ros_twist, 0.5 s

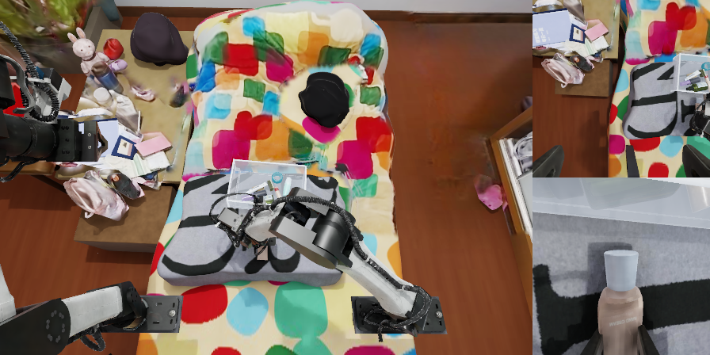R 240 13 29, 29 -14 -95, -2 -99 14, 25. L 273 357 493, 48 0 -88, 0 -100 1, 94. Camera -32 7 964, 45 0 -89, 0 -100 1

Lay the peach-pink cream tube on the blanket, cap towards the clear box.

right_twist: {linear: {x: 0.000, y: 0.000, z: 0.000}, angular: {x: 0.00, y: 0.00, z: 0.00}}
right_gripper: {position: 0.022}
left_twist: {linear: {x: 0.000, y: 0.000, z: 0.000}, angular: {x: 0.00, y: 0.00, z: 0.00}}
left_gripper: {position: 0.094}
